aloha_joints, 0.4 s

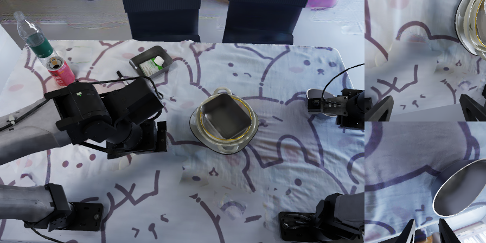R joints -18 87 55 -42 0 -101, 295 -419 80, 25 -6 -97, 96 -11 26, 33. L joints -57 74 64 -63 0 -62, 150 107 167, 16 -23 -96, 7 -97 24, 91. Camera -77 -1 737, 46 4 -89, 5 -100 -2
[-0.996, 1.289, 1.117, -1.106, 0.006, -1.088, 0.99, -0.319, 1.512, 0.952, -0.741, -0.006, -1.770, 0.36]

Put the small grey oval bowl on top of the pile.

[-0.996, 1.289, 1.117, -1.106, 0.006, -1.088, 1.00, -0.325, 1.520, 0.946, -0.703, -0.052, -1.805, 0.37]
